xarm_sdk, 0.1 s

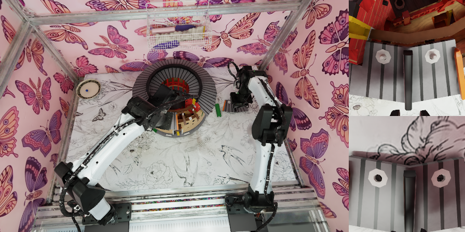R 468 -348 36, -3 0 -100, -6 -100 0, 19. L 326 46 221, 34 -12 -93, -32 -95 1, 17. Camera 25 7 869, 44 -2 -90, -6 -100 -1
right.set_servo_cartesian([467.8, -347.9, 36.0, 179.7, 1.7, -3.3])
right.set_gripper_position(179)
left.set_servo_cartesian([326.4, 45.7, 221.2, 179.7, -21.0, -18.5])
left.set_gripper_position(152)

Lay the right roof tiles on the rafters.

right.set_servo_cartesian([468.4, -348.3, 26.5, 179.6, 0.8, -3.4])
right.set_gripper_position(186)
left.set_servo_cartesian([326.2, 45.9, 221.1, 179.6, -21.1, -18.5])
left.set_gripper_position(145)
